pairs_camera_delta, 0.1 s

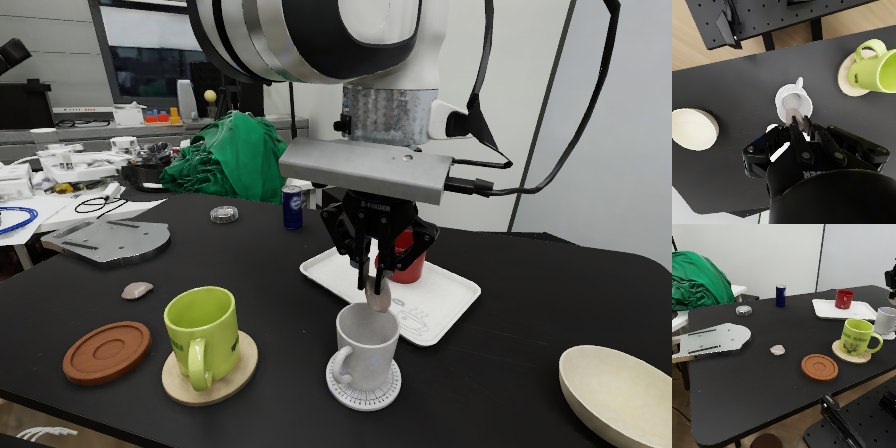R 43 69 398, -3 91 42, -90 -21 39, 18. Camera 392, 3 -90 -43

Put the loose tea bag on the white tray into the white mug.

position x=-2 y=+5 z=-5 rotation rx=+0.5 ry=+0.3 rz=+0.1 grip=-18
